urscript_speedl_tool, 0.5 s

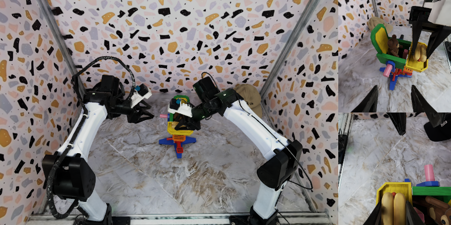R 51 605 456, -69 72 3, 3 -1 100, 32. L -66 573 496, 84 48 23, 28 -3 -96, 47. Camera 867, 2 76 65, 100 -3 0

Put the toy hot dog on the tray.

speedl(in_tool([-0.003, -0.001, 0.002, 0.01, -0.01, 0.00]), a=5) # right
rq_move(188) # right
speedl(in_tool([0.000, 0.000, 0.000, 0.00, 0.00, 0.00]), a=5) # left
rq_move(123) # left
